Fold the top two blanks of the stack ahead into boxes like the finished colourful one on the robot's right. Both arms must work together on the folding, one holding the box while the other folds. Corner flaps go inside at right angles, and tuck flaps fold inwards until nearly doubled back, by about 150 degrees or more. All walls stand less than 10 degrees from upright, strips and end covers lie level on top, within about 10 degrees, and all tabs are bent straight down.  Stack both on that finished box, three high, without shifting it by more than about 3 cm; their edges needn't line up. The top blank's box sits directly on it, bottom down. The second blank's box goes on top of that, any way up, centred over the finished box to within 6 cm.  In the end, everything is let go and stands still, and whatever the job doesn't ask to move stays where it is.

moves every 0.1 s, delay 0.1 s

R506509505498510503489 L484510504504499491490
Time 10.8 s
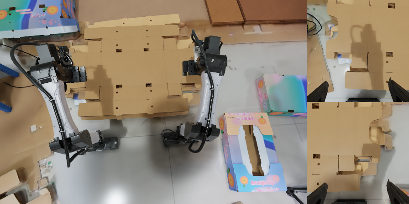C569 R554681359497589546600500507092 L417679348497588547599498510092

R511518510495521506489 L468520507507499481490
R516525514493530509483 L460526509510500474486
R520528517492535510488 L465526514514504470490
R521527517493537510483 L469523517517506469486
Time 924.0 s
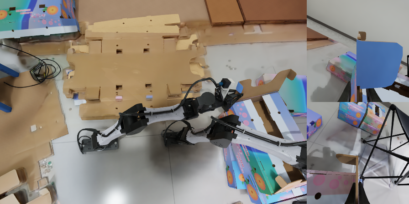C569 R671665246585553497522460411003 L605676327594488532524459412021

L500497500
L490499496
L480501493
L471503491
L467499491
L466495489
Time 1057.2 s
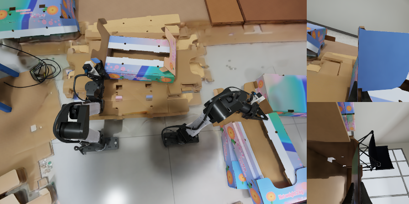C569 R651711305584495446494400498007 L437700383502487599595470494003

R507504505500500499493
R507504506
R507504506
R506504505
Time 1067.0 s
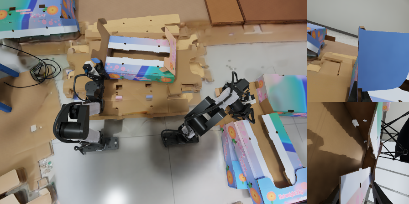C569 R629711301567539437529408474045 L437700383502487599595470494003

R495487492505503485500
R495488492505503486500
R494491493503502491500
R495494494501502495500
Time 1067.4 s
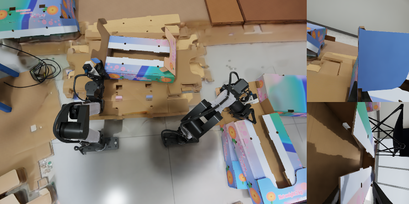C569 R629708300570533437515407468045 L437700383502487599595470494003

R495501496496499498500
R496504498493497500500
R495506498489496502500
R494505497487496504500
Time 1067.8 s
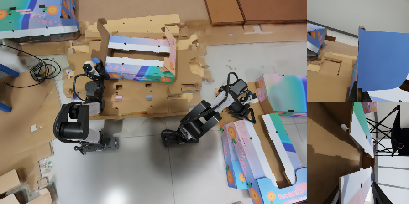C569 R629709301572530438513406469045 L437700383502487599595470494003

R494505496486496505500
R495506497486496505500
R495504496489497504500
R495502495492498503500
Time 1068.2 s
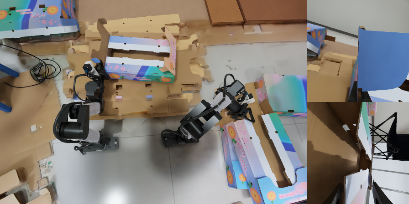C569 R629710301574526438517404480045 L437700383502487599595470494003

R495501495495499502500
R495500496496499501500
R495499496
R495499496
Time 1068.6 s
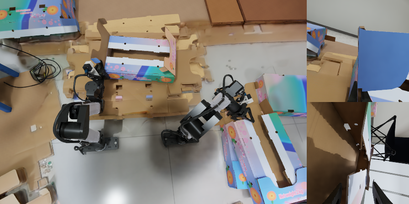C569 R628711301575525438520403485045 L437700383502487599595470494003

R497499496
R498499498
hold
hold
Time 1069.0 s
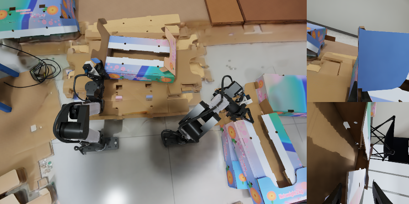C569 R627711300575524438519403486045 L437700383502487599595470494003

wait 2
R501496497505502500500
R501491495510504500500
R504486498516505494500
R507482501521506486500
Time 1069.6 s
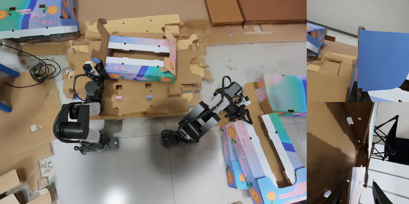C569 R626711299573526437524404487045 L437700383502487599595470494003

R505485500521506485500
R504487499519506487500
R504487500517506488500
R504487500516505488500
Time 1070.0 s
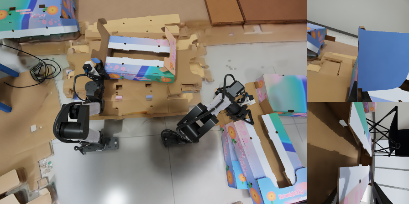C569 R626708299573528437512405471045 L437700383502487599595470494003

R504489501513504490500
R505491501509503493500
R505496503502500498500
R506500504495498502500
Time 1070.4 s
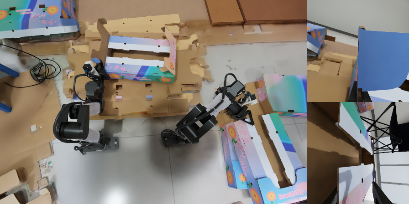C569 R626707298573528438505407464045 L437700383502487599595470494003

R505501504495498503500
R503506502491498506500
R502509501489497507500
R502511502488497508500
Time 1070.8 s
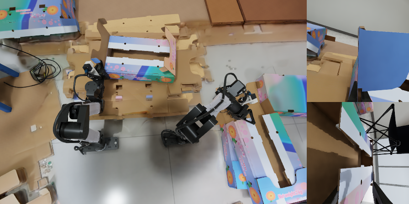C569 R627706299574527438507406467045 L437700383502487599595470494003

R501511502486497509500
R502512503486496509500
R502512504486496509500
R501510502489497508500
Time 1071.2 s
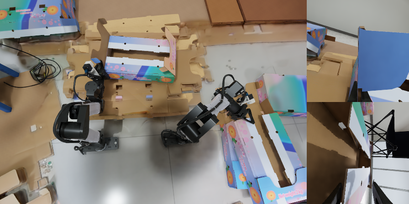C569 R627709300575525438513403477045 L437700383502487599595470494003

R501507502492498506500
R502505501496499504500
R502505502497500502500
R502505502
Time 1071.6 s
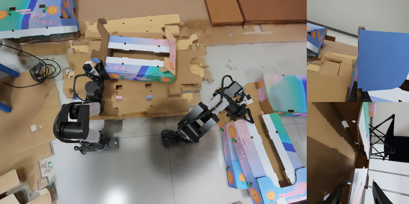C569 R627710300575524438518403484045 L437700383502487599595470494003

R502505502
R501503501
hold
hold
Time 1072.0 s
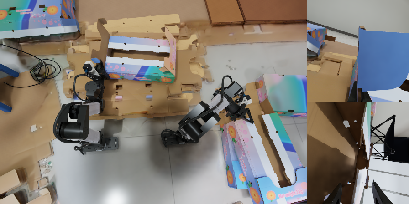C569 R627711300575524438519403486045 L437700383502487599595470494003

hold
hold
hold
hold
R491496511504501501500
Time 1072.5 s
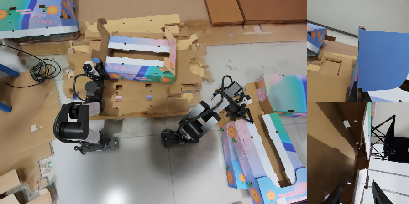C569 R627711300574524438519403486045 L437700383502487599595470494003

R481492522508501502500
R486487526515503494500
R487483528529507488495
R480487527533509491495
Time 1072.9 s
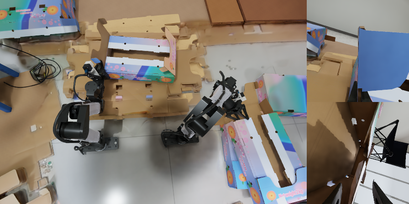C569 R621709305572529437531405492045 L437700383502487599595470494003

R477492525537510494490
R478497522540511496492
R478500517538511500489
R476498515535510503492
